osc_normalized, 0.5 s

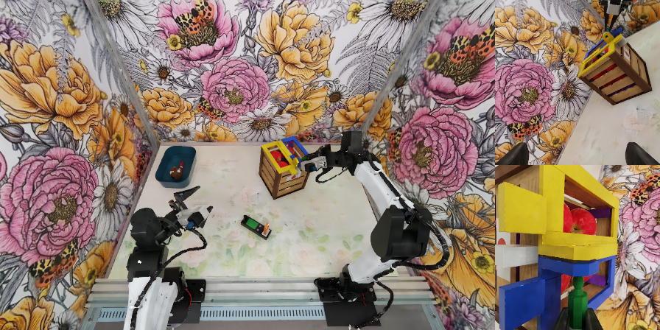R 438 -194 240, 55 63 -55, 53 24 81, 13. L 209 198 295, 73 -69 -4, -48 -46 -75, 77. Camera -138 63 879, 64 -1 -77, 0 -100 1

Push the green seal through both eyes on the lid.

[-0.020, 0.028, 0.005, -0.001, -0.002, -0.048, 0.85, 0.000, 0.000, 0.000, 0.000, 0.000, 0.000, -0.67]
